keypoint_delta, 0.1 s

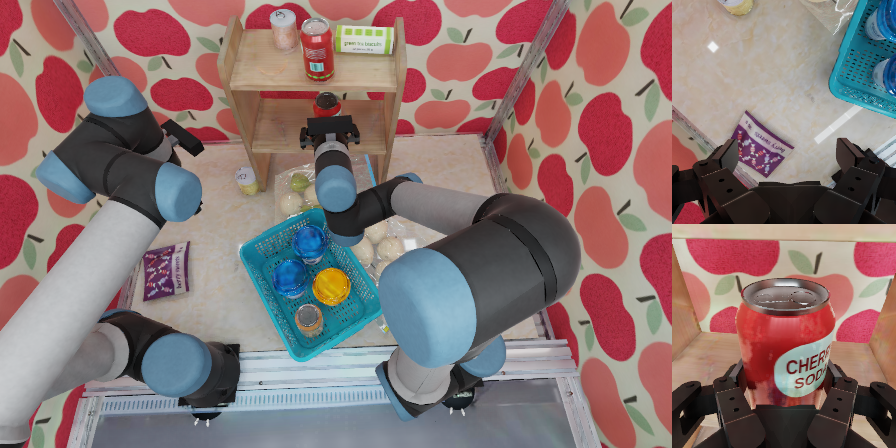R -28 654 626, -8 36 93, 100 0 8, 63. L -350 668 419, -2 100 -2, 78 1 -63, 85. Camera 967, -1 88 47, 100 1 0

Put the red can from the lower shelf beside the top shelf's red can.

R501484472513501501492501498
